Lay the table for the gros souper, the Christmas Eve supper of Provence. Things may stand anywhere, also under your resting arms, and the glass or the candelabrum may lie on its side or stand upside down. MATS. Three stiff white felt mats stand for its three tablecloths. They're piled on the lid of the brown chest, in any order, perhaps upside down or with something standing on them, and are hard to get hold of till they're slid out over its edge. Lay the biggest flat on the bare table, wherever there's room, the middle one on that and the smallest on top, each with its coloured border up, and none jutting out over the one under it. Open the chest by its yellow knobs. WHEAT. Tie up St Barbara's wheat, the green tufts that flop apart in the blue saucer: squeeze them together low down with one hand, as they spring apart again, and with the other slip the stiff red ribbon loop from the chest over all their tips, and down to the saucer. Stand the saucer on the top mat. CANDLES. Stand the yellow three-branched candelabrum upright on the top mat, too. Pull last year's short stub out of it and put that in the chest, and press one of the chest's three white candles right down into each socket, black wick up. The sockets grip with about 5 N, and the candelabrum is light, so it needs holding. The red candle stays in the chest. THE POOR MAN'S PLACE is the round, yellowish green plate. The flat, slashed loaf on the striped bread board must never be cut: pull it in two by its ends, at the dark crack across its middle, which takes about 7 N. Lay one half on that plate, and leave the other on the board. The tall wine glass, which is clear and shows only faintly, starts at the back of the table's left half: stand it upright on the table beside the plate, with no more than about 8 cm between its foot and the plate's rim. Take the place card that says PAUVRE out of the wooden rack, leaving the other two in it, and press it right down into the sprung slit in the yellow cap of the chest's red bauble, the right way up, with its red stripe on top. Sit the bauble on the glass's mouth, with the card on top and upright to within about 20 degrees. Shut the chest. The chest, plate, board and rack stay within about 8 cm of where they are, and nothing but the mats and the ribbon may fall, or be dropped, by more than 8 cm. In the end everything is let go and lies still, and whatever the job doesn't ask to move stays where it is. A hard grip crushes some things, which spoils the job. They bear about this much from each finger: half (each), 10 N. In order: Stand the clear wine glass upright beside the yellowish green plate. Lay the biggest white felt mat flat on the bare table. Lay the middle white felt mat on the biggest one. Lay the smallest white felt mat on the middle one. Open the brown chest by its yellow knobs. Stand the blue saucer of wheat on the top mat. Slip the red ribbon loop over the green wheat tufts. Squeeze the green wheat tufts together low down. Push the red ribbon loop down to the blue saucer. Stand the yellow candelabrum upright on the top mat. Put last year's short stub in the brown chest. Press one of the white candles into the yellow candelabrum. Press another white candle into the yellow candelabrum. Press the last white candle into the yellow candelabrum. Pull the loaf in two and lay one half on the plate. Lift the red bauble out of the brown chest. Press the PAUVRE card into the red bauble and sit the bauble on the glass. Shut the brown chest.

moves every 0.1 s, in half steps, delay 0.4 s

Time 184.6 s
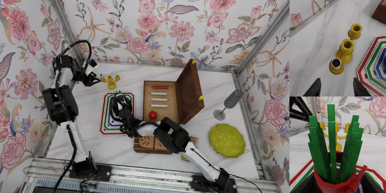C557 R459711384464511593593500536072 L426697411560567544560500420050

R498498498500498500512
R498496500500498500512
R498482500500498500506
R500466500
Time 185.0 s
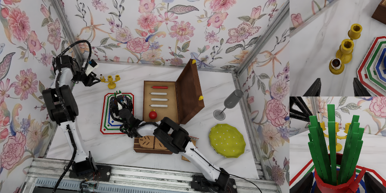C557 R459711383464511593593500536078 L426697411560567544560500420050

R500450500
R500436502
R500422502
R500420502
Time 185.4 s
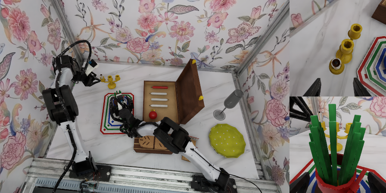C557 R458711383463511592593500537089 L426697411560567544560500420050

R502434502
R502446502502500502493
R502452502502500502493
R502448502502500502495
